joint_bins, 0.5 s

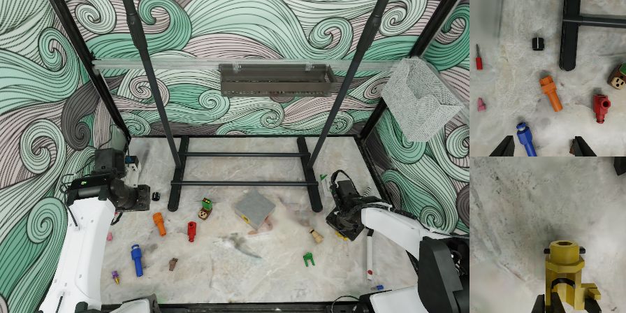R joints 9 87 45 -42 14 56, 265 -308 45, 16 -21 -96, -76 -65 1, 3. L joints 11 73 73 -66 2 6, 284 349 221, 40 3 -92, 6 -100 0, 48. Camera -52 74 844, 63 -1 -78, -1 -100 1

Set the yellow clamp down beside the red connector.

145 120 139 112 126 112 0 167 145 109 142 131 146 102
